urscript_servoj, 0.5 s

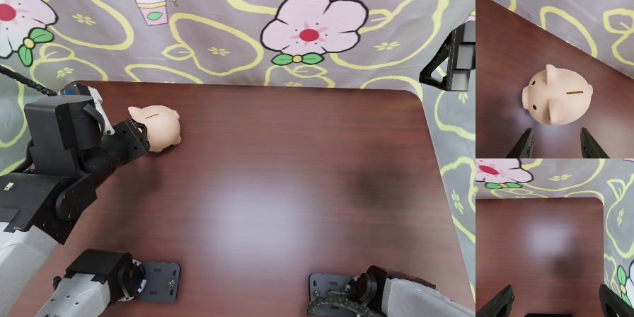R joints -11 78 98 -84 -7 -10, 281 -263 308, 45 3 -89, 1 -100 -3, 84. L joints -2 48 30 -26 -5 -29, 269 236 133, 71 7 -70, 37 -88 29, 48. Camera 52 -3 560, 38 5 -92, 7 -100 -3
servoj([-0.1945, 1.3588, 1.7039, -1.4575, -0.1237, -0.1690]) # right
rq_move(25) # right
servoj([-0.0291, 0.8428, 0.5190, -0.4532, -0.0854, -0.5039]) # left
rq_move(124) # left

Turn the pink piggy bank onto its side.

rq_move(27) # right
servoj([-0.0350, 0.9179, 0.5036, -0.3679, -0.0967, -0.5129]) # left
rq_move(122) # left
